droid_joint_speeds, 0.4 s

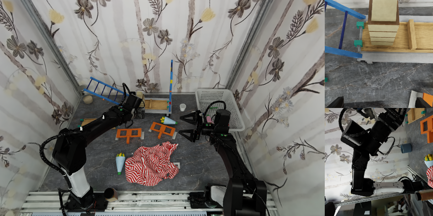R joints -6 69 44 0 -83 74, 271 -163 274, 20 98 -5, -18 -1 -98, 94. L joints -31 107 86 -31 -19 -25, 448 92 161, 68 -3 -73, -3 -100 1, 81. Camera -123 -67 891, 63 0 -77, -1 -100 0

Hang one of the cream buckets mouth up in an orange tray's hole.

[0.00, 0.00, 0.00, 0.00, 0.00, 0.00, 0.00, 0.10, 0.33, 0.27, 0.17, 0.04, 0.14, 0.15]
